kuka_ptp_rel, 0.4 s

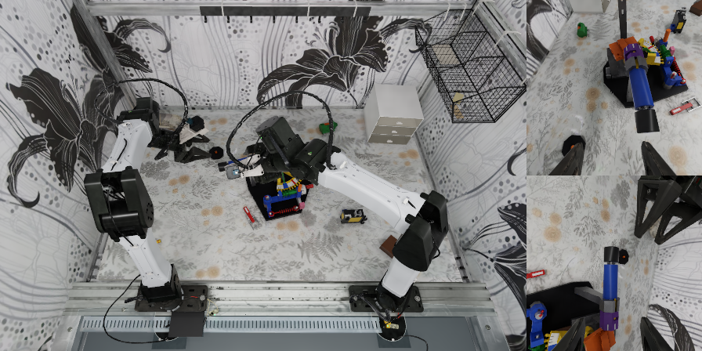R joints 50 102 96 -38 -3 -65, 311 80 250, 42 58 -70, 75 22 63, 50. L joints 7 109 94 -66 55 86, 397 220 204, 20 -78 -59, -98 -17 -11, 49. Camera -125 39 903, 52 1 -86, 0 -100 -1

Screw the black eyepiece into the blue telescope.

R: GRIP(50.5)
L: PTP_REL {A1 -2.05, A2 3.67, A3 1.07, A4 -4.67, A5 -0.27, A6 -2.46}
L: GRIP(50.5)
